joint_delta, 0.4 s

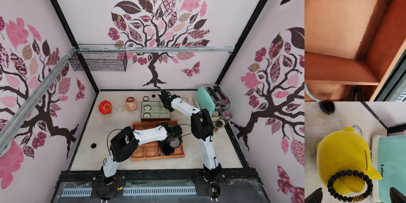R joints 30 129 109 -52 49 0, 489 -171 111, 54 -56 -63, 14 -68 72, 89. L joints -64 117 88 -62 16 4, 127 -53 44, -25 -10 -96, -89 -38 27, 4. Camera -123 47 883, 64 -1 -77, -1 -100 0

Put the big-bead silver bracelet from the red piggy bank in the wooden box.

R495504483525494480501 L502507483521489510496
